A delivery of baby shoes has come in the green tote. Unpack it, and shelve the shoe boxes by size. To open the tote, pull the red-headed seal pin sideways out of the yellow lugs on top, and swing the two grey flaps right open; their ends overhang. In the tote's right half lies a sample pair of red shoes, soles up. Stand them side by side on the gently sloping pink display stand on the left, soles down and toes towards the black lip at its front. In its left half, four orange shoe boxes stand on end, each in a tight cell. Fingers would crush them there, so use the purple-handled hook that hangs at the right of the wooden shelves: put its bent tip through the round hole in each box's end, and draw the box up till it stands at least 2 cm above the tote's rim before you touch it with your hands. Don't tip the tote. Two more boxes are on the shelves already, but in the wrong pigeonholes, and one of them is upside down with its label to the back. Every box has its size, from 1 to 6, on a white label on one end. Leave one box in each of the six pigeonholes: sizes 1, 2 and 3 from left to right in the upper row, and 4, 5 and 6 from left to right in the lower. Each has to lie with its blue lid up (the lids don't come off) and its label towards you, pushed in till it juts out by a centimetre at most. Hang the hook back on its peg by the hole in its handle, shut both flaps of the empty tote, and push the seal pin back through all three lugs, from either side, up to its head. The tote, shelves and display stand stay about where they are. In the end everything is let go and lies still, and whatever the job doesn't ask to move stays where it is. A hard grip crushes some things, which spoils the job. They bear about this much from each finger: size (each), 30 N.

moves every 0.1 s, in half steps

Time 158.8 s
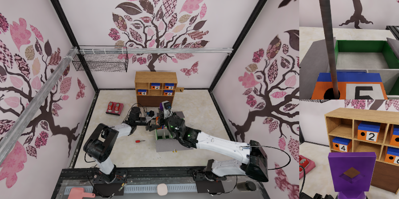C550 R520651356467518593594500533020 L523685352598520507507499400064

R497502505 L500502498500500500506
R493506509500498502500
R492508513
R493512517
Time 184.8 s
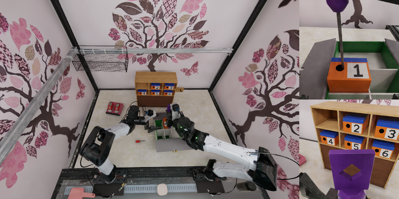C550 R532657357468519593594498533020 L521682351597521507507500400093

R506458501505500507500
R507456503505500507500
R507454503507500507500
R506456501507500507500
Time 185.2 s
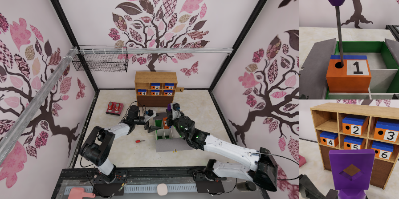C550 R532654358468518593594499533020 L521682351597521507507500400093

R504470499505500505500
R502488500
hold
R500506502
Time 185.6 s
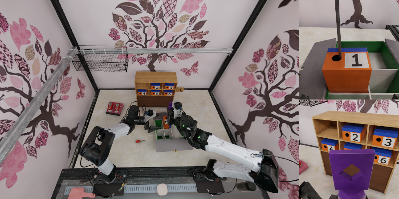C550 R533651358467515593594500533020 L521682351597521507507500400093

R498504502
R498504502
hold
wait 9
L517502507500496498500
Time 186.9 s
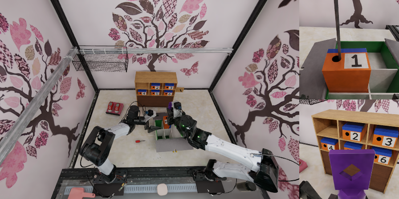C550 R533651358467516593594500533020 L521682351597521507508500400093

L537502516497492496500
L562508518497492494500
L576516522495494495500
L568510521499496496500
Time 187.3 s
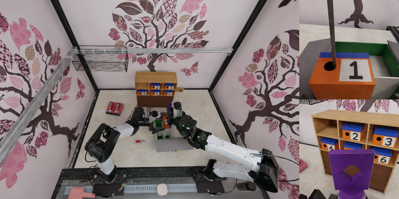C550 R533651358467516593594500533020 L529686351597522507508495400093

L556498521503498495500
L533488519507498495500
L519488517505498495500
L511492517505498495500
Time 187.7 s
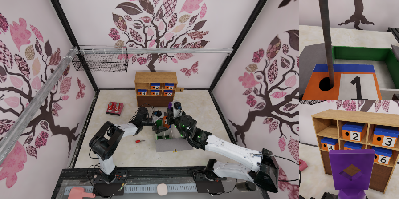C550 R533651358467516593594500533020 L533686351597522507508495400093

L508492515505498495500
L508494515504500497495
L508494513504500497495
L508496511504500497492
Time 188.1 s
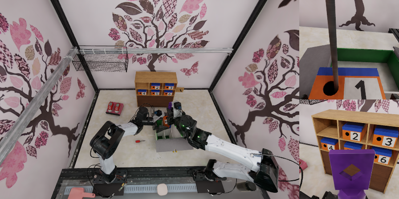C550 R533651358467516593594500533020 L534685352598521508509496400087

L505496505502500498492
L503498504502500498492
L500496502502500500492
L500498500502500500492
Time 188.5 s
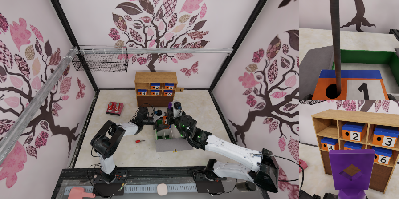C550 R533651358467516593594500533020 L535685353598520508509497400075

L500498500500500500492
L500500500500500500492
L500500500500500500492
L500500500500500500492
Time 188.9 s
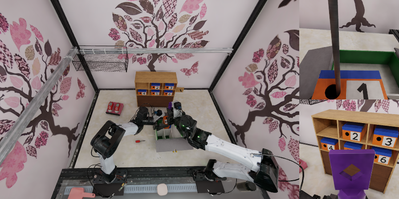C550 R533651358467516593594500533020 L535685353598520508508497400064

L500500500500500500492
L500500500500500500492
L500500500500500500495
L500500500500500500495
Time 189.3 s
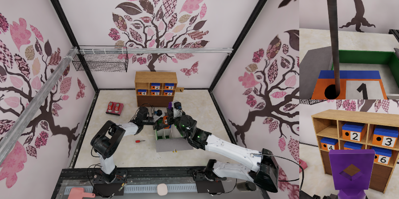C550 R533651358467516593594500533020 L535685353598520508508497400064

R496502503500500502500 L500500500500500500506
R493504509503498504500
R492508513
R491510518
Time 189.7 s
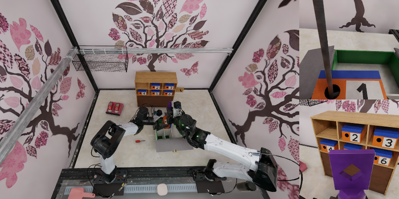C550 R532651360468514594595501533020 L535685353598520508508497400064

R493512517500498500500
R493514517497500496500
R494508515
R495504509
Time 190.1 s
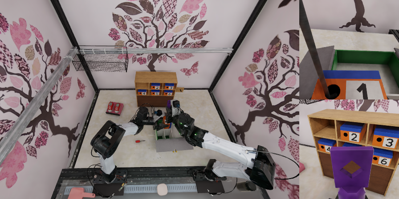C550 R532653362468515594595500532020 L535685353598520508508497400064

R499504504
R498504502
R498498500
R495494497497498496500
R497482496
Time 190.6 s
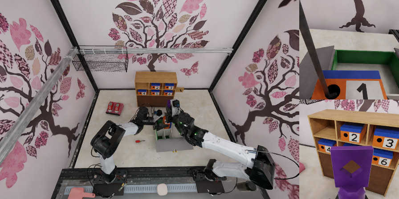C550 R532652362468516594595500532020 L535685353598520508508497400064

R499472494
R499464492500498498500
R500458490500496500500
R502476489
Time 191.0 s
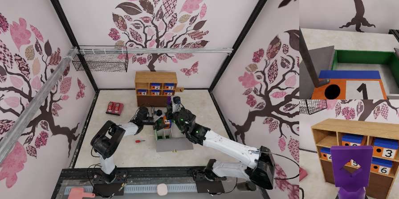C550 R531645363468514594595501532020 L535685353598520508508497400064

R502494489
R504508489495498495500
R505514491495498495500
R503510491
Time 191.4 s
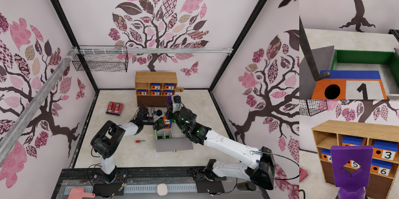C550 R531643362468514594595501532020 L535685353598520508508497400064

R503508491
R503508491
R503504493
R501504496
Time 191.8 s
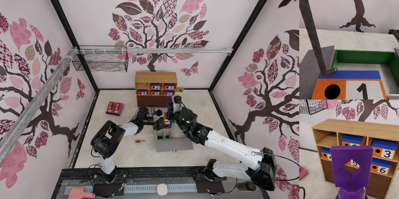C550 R532643361468515593594501533020 L535685353598520508508497400064

R500508498
R498508498
R500508500
R500508500
R500508500
R500506500
R500506502
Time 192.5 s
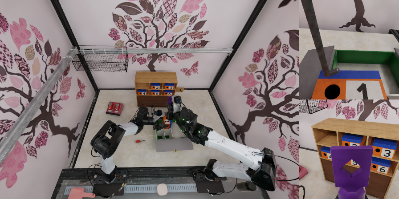C550 R532644361468515593594500533020 L535685353598520508508497400064

R500504500
hold
hold
hold
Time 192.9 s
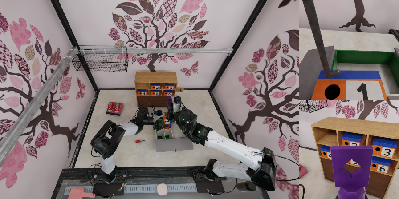C550 R532644361468516593594500533020 L535685353598520508508497400064

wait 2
R516500501500496498500
R533502501497492496500
R574492506499494496500
R607480511501498496500
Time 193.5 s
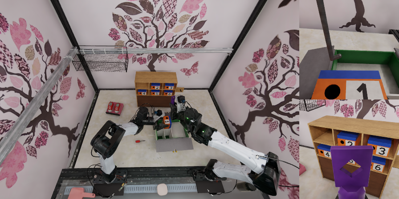C550 R539644363467516593594500534020 L535685353598520508508497400064

R614464541506514499500 L498488498499500504500
R600458565509524503500 L497474496497500507500
R565494593509530503500 L497440492499500506500
R548518612511534506500 L496404488501502506500
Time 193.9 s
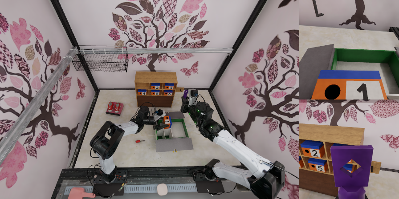C550 R556643373481515597598500519020 L535684353597524507509496400064

R534548608515534508500 L483376484506504501500
R532566600517532507500 L473360482509508494500
R534586584517530507500 L429402475509510494500
R534592576517528507500 L388456471504510497500
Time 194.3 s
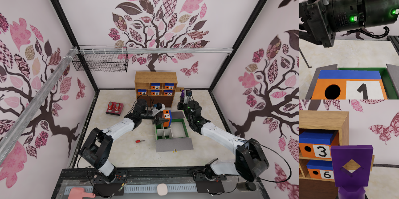C550 R560661388495515599600499505020 L530665353598521508508502400064

R529590566517524507500 L357494470498508500500
R524586559515520506500 L352510463498508500500
R517556554515514506500 L363522465500504498500
R512530553513508504500 L372536470504500497500
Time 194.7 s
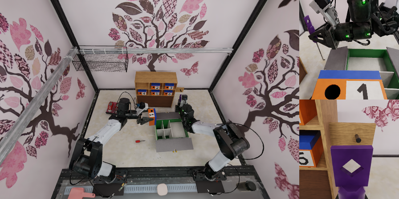C550 R562680397503517599600498498020 L506666355597521515514503401064

R509502553513506504500 L379558477504494497500
R505488558513504504500 L384572486506488497500
R503480556511504504500 L389578489508486497500
R504486552509504503500 L393576491507484495500
